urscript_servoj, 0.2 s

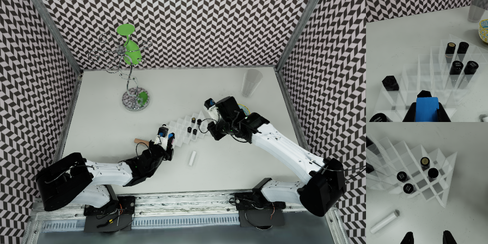R joints 34 71 57 -41 -1 0, 266 -119 164, 46 32 -83, 57 -82 0, 30. L joints -59 77 18 36 -31 -13, 250 59 108, 84 -41 -34, -43 -90 3, 18. Camera -155 16 933, 50 -2 -86, -3 -100 0
servoj([0.5986, 1.2419, 0.9874, -0.7191, -0.0170, -0.0076]) # right
rq_move(172) # right
servoj([-1.0352, 1.3448, 0.3075, 0.6331, -0.5447, -0.2348]) # left
rq_move(205) # left

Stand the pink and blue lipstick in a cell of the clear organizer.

rq_move(173) # right
servoj([-1.0387, 1.3877, 0.3099, 0.6772, -0.5399, -0.2321]) # left
rq_move(240) # left
